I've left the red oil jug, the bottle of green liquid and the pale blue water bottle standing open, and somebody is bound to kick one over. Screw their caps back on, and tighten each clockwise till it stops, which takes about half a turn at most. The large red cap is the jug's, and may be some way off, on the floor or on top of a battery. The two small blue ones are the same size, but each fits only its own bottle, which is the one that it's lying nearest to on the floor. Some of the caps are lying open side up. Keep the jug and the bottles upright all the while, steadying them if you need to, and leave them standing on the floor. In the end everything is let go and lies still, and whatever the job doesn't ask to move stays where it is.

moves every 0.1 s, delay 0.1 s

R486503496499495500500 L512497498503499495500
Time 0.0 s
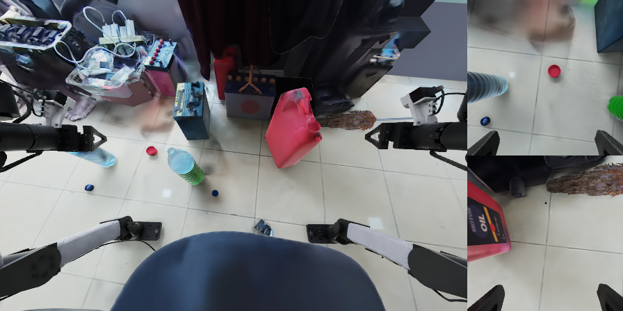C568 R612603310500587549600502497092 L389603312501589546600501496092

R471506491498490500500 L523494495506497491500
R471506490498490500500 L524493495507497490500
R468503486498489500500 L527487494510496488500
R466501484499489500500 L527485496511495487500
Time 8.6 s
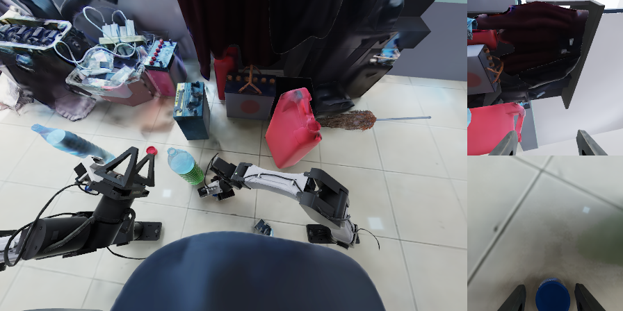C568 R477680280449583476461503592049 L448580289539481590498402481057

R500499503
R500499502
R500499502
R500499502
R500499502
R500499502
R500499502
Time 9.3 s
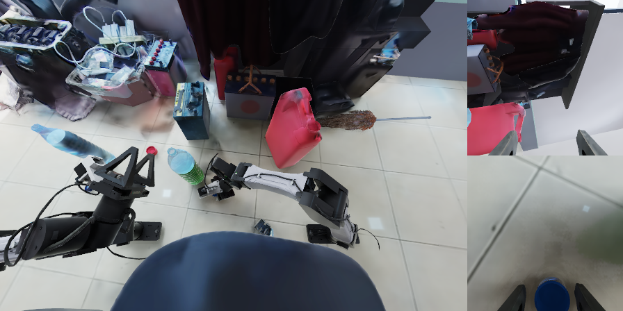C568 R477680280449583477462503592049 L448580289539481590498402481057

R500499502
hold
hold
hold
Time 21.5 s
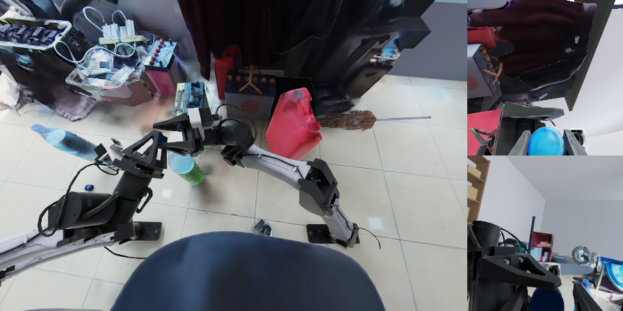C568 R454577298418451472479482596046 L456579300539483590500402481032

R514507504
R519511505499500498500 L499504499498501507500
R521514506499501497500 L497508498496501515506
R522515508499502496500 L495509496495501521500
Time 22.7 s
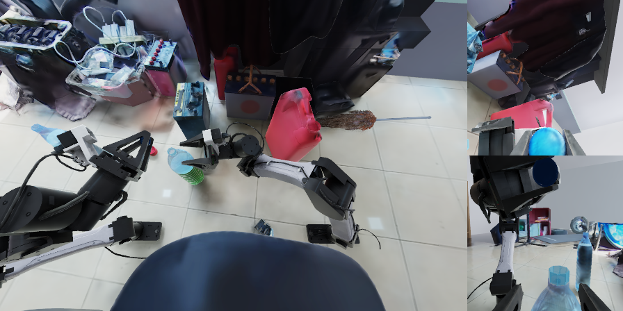C568 R461607299406470482482497598059 L452575297547506588540410485030

R517506507502515500507 L496544497491498542500
R516505507503515500509 L495544495492499542500
R516504507503515500506 L494542493492499541500
R515503505503515500510 L492540492493497541500
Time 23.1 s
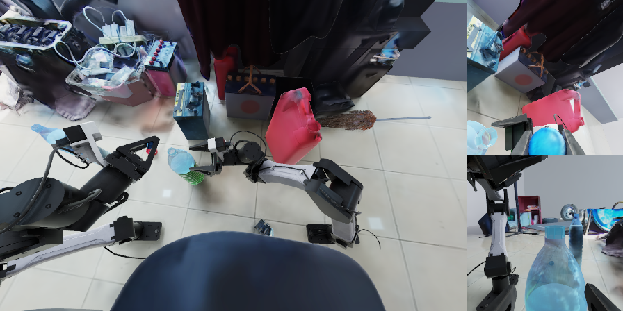C568 R464619300403479492492501600071 L454580295546524586564424488030

R515503502503514499507 L490539491494496541500
R515503501503514499510 L486539491496496541500
R515503502504514500506 L482538493497495541500
R515503503504515500510 L478533494498495541500
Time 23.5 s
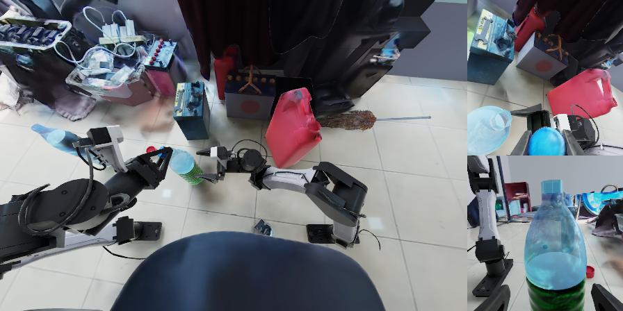C568 R467631298401490503503504600085 L458589292538544581584447489030

R515502504504515500507 L476527496499495540500
R512491505504512503500 L476523499501494533500
R510486506505512504500 L476521501501495532500
R508484506505511505500 L477517502502495531500
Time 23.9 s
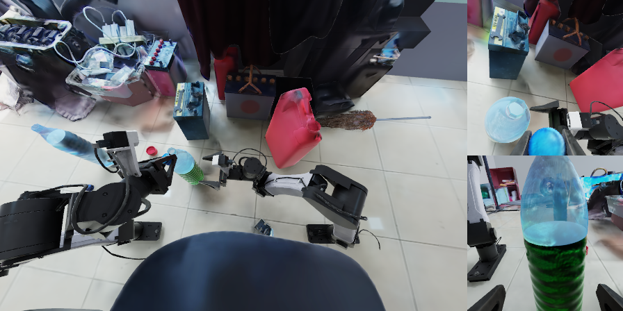C568 R469639297401497510510505599090 L458593290530552580592463490030

R508488505505511504500 L479513503502496530500
R507484505505509505500 L479512503503496527500
R506483505505508505500 L478511503504496526500
R506484506504508505500 L479510504504496525500
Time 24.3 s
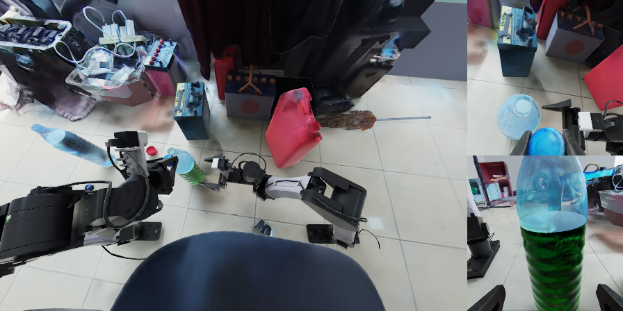C568 R469642297401500516516504599090 L458594291523558579596475490030

R506487504504508504500 L481508505504497524500
R506488504504508504500 L481508505504497524500
R506489504504507504500 L481507506504497523500
R505489505503507504500 L481507505504497523500
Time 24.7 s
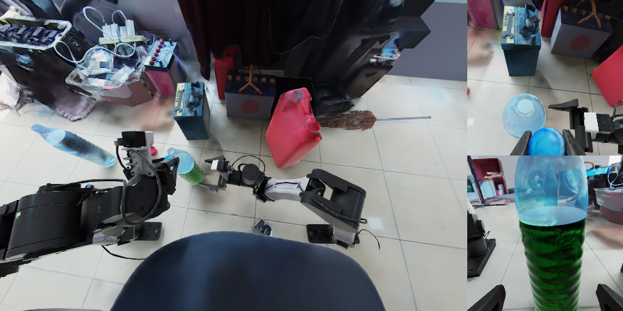C568 R469644296402501519519503598090 L458595291519560578598483489030

R505489505503507504500 L481506505505496522500
R505488505503506504500 L480506505505496520500
R506488505503505504500 L479504505505496518500
R506487506503504505500 L479503505505496517500
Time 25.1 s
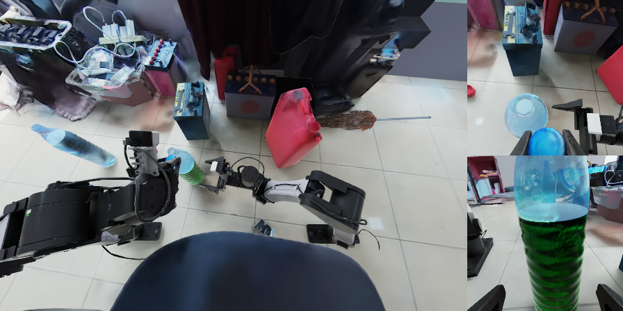C568 R469645296402502521521503598090 L459596291516561577599488488030

R506485506504504505500 L479503505505496516500
R506485506504504505500 L479503505505496516500
R506485506504504505500 L481503504505496515500
R505484505503503506500 L483502503504497512500
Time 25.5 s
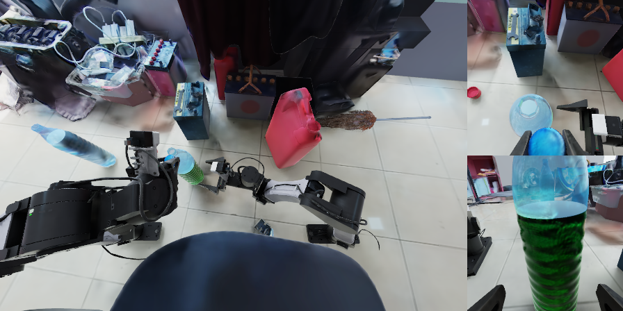C568 R469646296403504523523503597090 L457597292512561579599495489030

R504482505503502506500 L486500502504497509500
R502482503503501506500 L490499501502498506500
R502485501502501504500 L494500500501499503500
R501489500502501503500 L498500499
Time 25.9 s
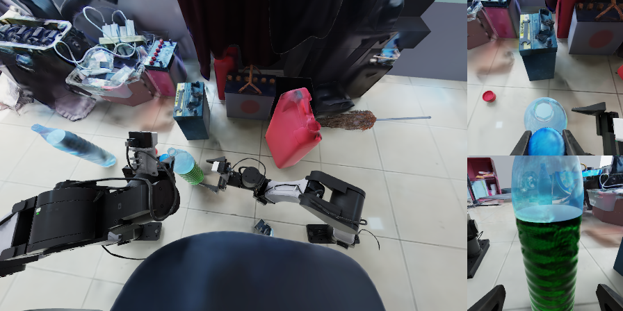C568 R470643297403500524524502597090 L454597292505559581600503492030

R501492500 L500501499
R500494500
R500498500
hold
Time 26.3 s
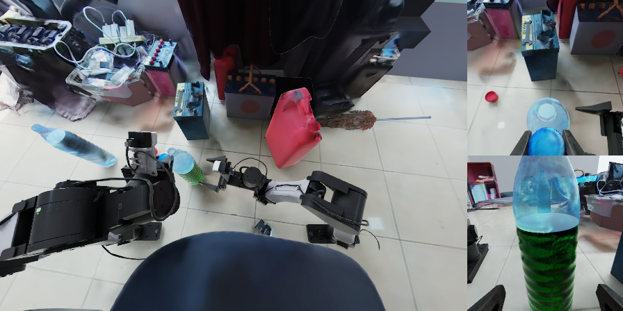C568 R470641297403497525525501597090 L453597293505558581600503492030

hold
hold
L499502507500494500500
L498503513500489500500
L498503515500488500500
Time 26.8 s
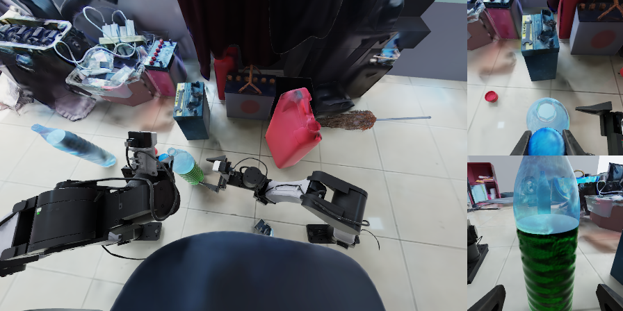C568 R470641297403497525525501597090 L454597293503559581600503495030

L498502516500488500500
L497500514501489499500
L497499513501490499500
L497500512501490500500
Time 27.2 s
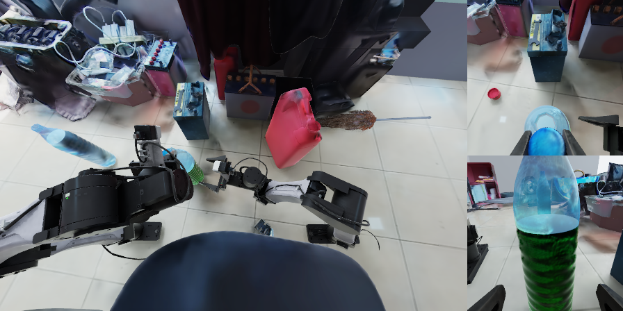C568 R470641297403497525525501597090 L454598298495559581600502505030

L497500509501492500500
L498500509501494500500
L498501509501496500500
L498501510501497500500
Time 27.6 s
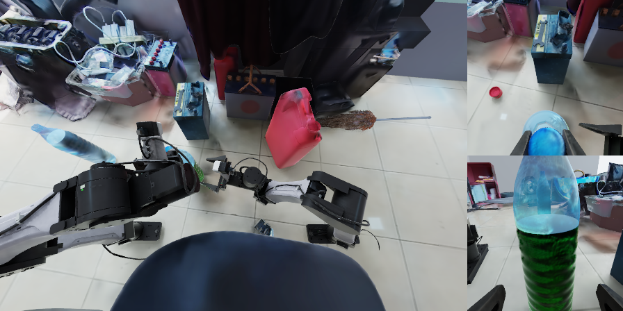C568 R470641297403497525525501597090 L454599300490559580599502510030

L500501508
L501501506
L502501505
L502501504
